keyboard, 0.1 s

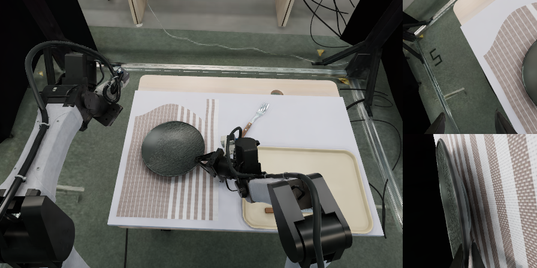R 1 765 328, -80 43 41, 38 90 -21, 6. L -259 619 427, -1 85 52, 81 31 -49, 51. Camera 798, 1 88 48, 100 -1 0

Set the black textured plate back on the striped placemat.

R> x6
